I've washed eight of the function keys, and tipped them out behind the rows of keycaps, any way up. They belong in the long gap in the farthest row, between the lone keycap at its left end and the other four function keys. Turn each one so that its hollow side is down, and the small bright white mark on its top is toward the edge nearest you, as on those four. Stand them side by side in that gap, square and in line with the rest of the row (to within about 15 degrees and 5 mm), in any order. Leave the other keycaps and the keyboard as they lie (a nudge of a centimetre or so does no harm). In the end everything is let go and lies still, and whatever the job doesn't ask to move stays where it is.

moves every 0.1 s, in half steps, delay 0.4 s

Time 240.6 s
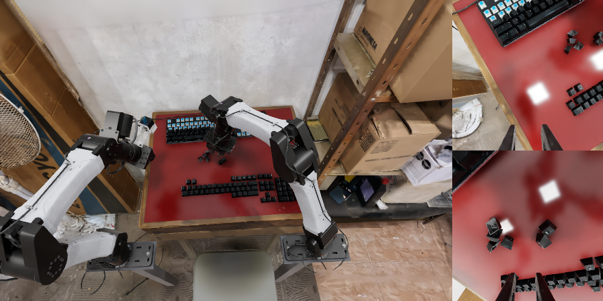C556 R487697378478597497578516440022 L435676364521588543590499457026

R495522507490526500500
R497520507494514501500
R497514507498508500500
R497506507
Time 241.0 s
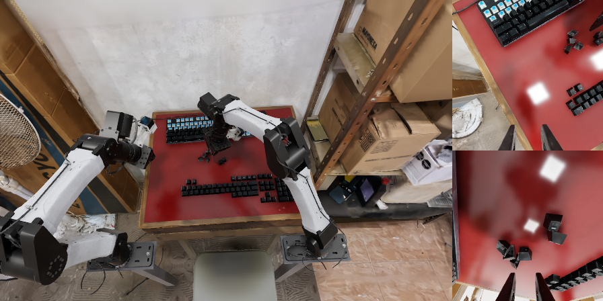C556 R484700381475597494544506410022 L435676364521588543590499457026

R497500507
R499500506
R499502504
R499502504
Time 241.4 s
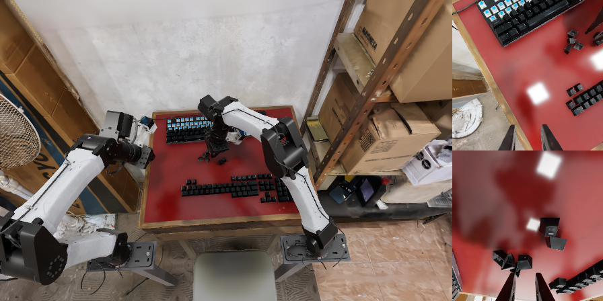C556 R483703381475597493539503408022 L435676364521588543590499457026

R499502504
hold
hold
hold
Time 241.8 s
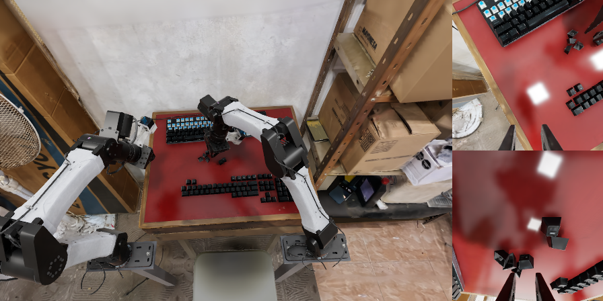C556 R483702382474596493539504408022 L435676364521588543590499457026

hold
hold
hold
hold
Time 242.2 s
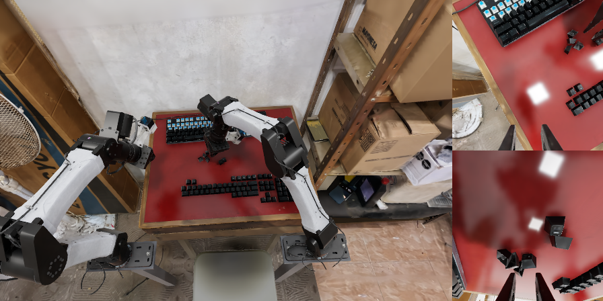C556 R483703382474596494538504408022 L435676364521588543590499457026

hold
R501510496498500498500
R501522494495500497500
R499522494495500497500
R499520496
R498516498497498496500
R498514498
R498514498
R496512501498498498500
R494512501
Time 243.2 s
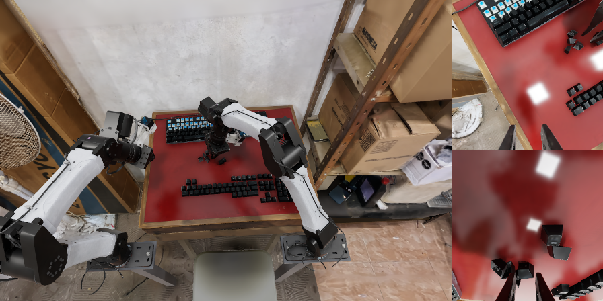C556 R484706381476597491538501408022 L435676364521588543590499457026

R494514501
R490508500
R483500497500496502500
R479498496
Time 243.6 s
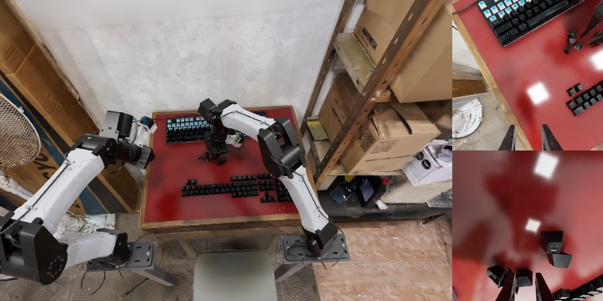C556 R484708381477597490538500408022 L435676364521588543590499457026

R477500497502496502500
R474498495502494502500
R474496493502494502500
R476496495502494502500
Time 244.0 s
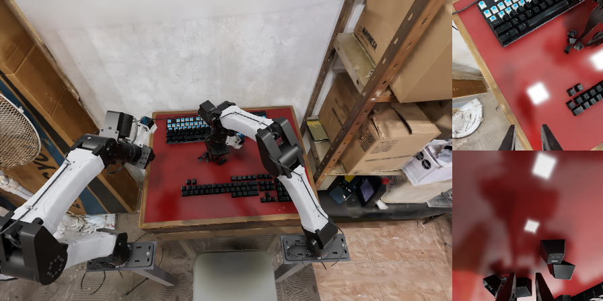C556 R484710381478597489538499408022 L435676364521588543590499457026

R481496496
R483496497
R485494497
R487494497
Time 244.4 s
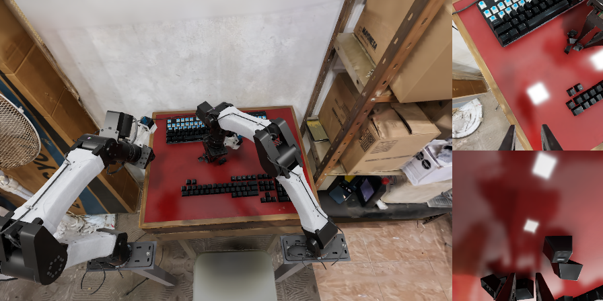C556 R482710380478597489540499408022 L435676364521588543590499457026

R489494496
R489494496
R489494496
R493496495
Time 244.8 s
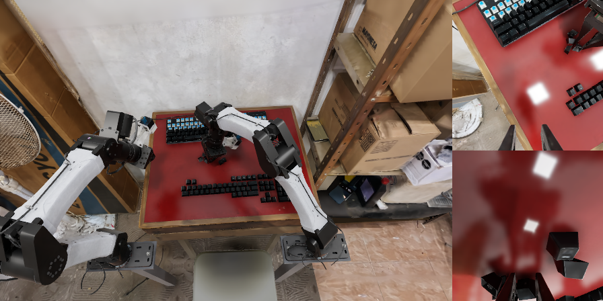C556 R481711380477597489540499408022 L435676364521588543590499457026

R497498495
R501502496
hold
hold
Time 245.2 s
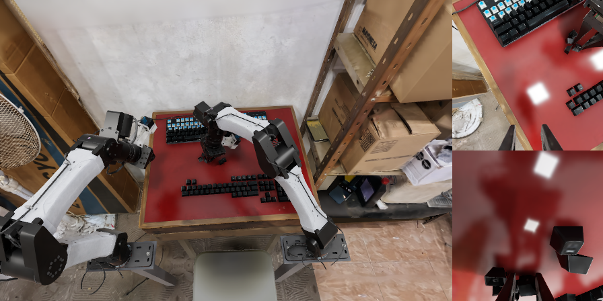C556 R479710380477597490541501409022 L435676364521588543590499457026

hold
hold
hold
R500500500500500500495
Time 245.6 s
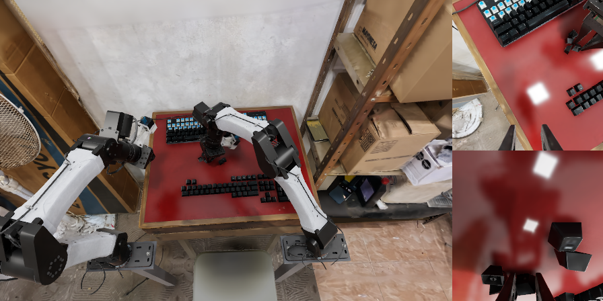C556 R480710380477597489541500409021 L435676364521588543590499457026

R500498500500500500495
R500498500500500500494
R500498500500500500494
R500500502500500500495
R500500500500500500495
R500500500500500500507
hold
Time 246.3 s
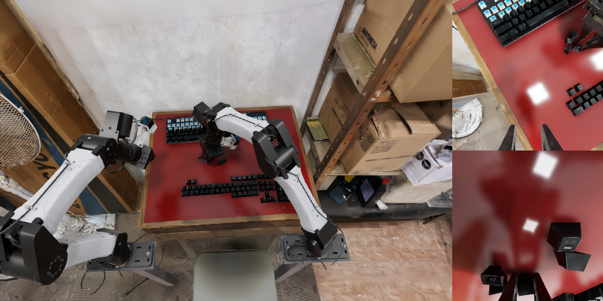C556 R480710380477597489541500409018 L435676364521588543590499457026

hold
hold
L488502490492488502500
L474502481482476504500
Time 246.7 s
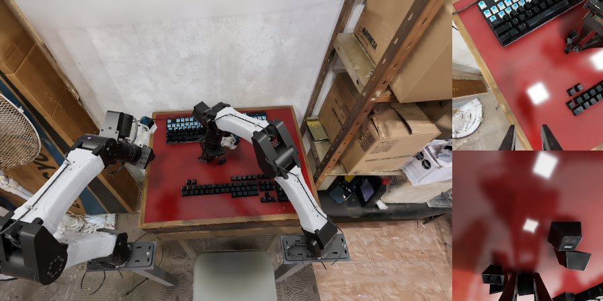C556 R479710380477597489541500409018 L435676364521588543590499457026

L451494469473456506500
L435490460463440508500
L431494461461438508500
L435502462461442508500
L450510465467456507500
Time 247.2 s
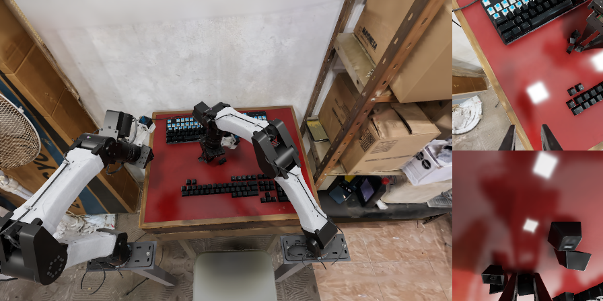C556 R479710380477597489541500409018 L432673363516589542594499467026

L463514469473468506500
L474514473480478504500
L479512478484484503500
R500476500505500503500 L484512483487488505500
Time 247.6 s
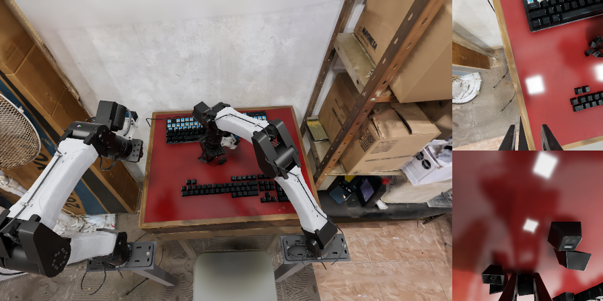C556 R479710380477597489541500409018 L425670361505594535599498489026

R500450500508500509500 L487510486489492504500
R500436500510500510500 L489512488488494502500
R496420503513500512500 L490512490490494502500
R495420515529488500500 L492512489490494502500
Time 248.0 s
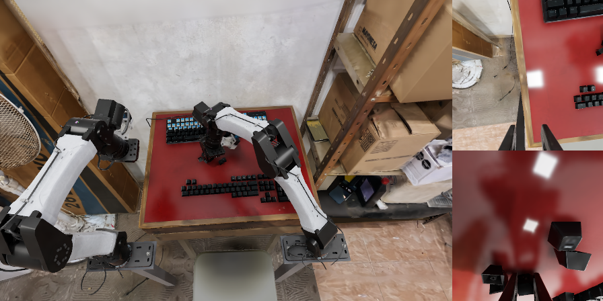C556 R480710380477597489541499409018 L423670359502595531600499497026

R498430521542476485500 L492510491492496502500
R488440533568456463500 L494506493494498501500
R481440547587442447500 L497502496
R467444550596436439500
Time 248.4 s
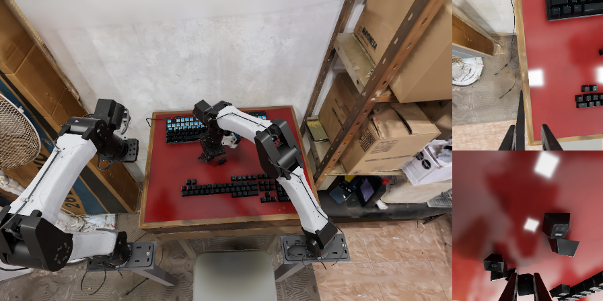C556 R480705379476597492541503409018 L422671359501596529600499499026

R463450550597436437500
R462468551597442435500
R462482551594448433500
R461498541589456435500
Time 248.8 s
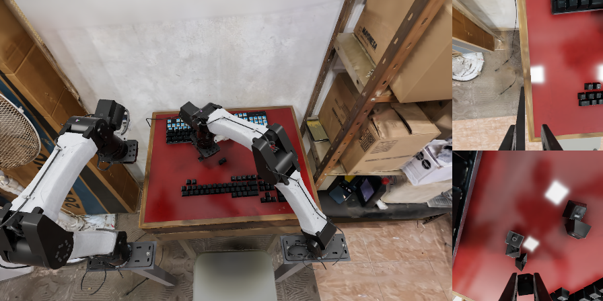C556 R474699380493598520566519427018 L421671358500597526600500500026

R461506530583462436500
R468516523569472447500
R477522517555480460500
R491518516537488474500
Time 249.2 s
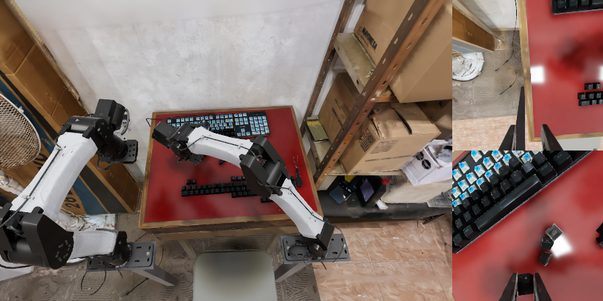C556 R466698382507581558590520461018 L421671358500597526600500500026

R499514516527494482500
R499502516520500490500
R501498514515500495500
R500500510511500496500
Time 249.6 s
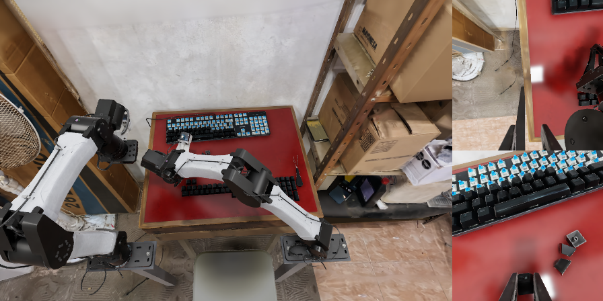C556 R462706381513563577598504479018 L421671358500597526600500500026

R500504508509500496500
R502508508507502496500
R502510508507502496500
R502512508505500495500
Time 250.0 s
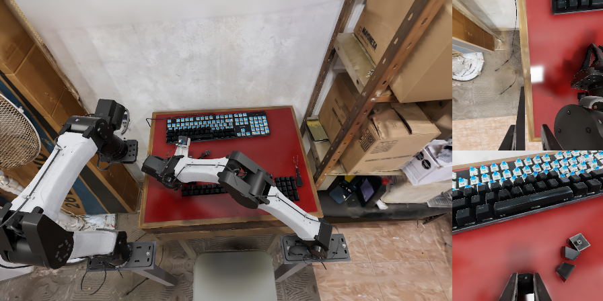C556 R461707382515559580598502480018 L421671358500597526600500500026

R501514506503500495500
R501514506
R501514506
R503514504
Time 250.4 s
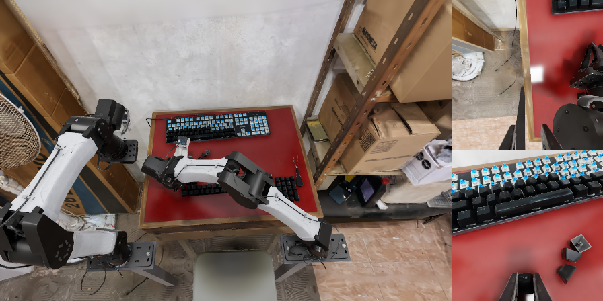C556 R462707383515557581598502480018 L421671358500597526600500500026

R503514504
R503514504
R503514504
R502514502
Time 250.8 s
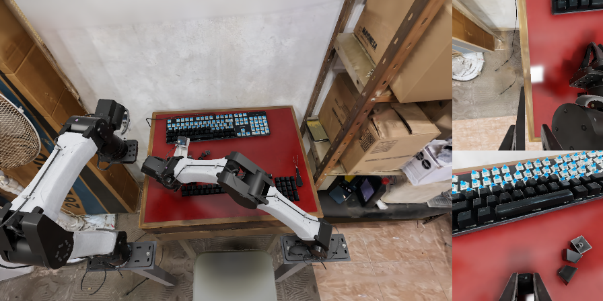C556 R461707383516556581598502480018 L421671358500597526600500500026

R502514500
R502514498
R502512498
R501512496
R501512496
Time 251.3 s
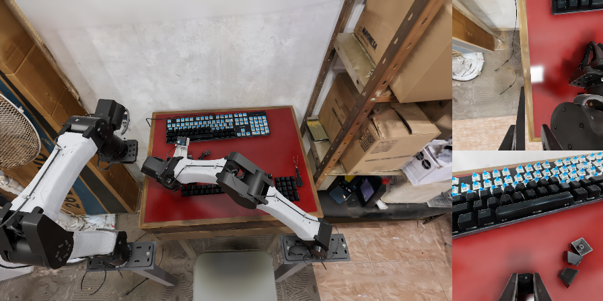C556 R461707384516554582598501480018 L421671358500597526600500500026

R501512496
R502510498
R502508498
R501508496
R501508496
R501508496
R502506498
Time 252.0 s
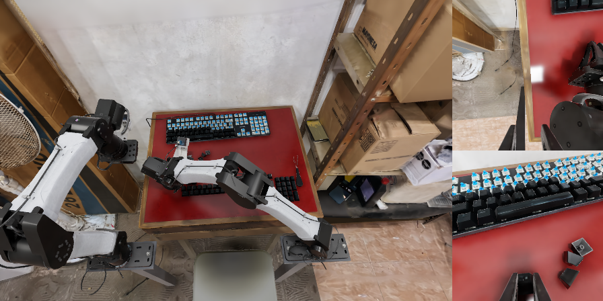C556 R461708384516554582598501480017 L421671358500597526600500500026

R502506498
R502506498
R501506496
R501506496
R502506498
R502506498
R502506498498500500514
R500506498498500500511
R503490504504502499505
R500490502
R500490502
R501490504
R501470504505500503500
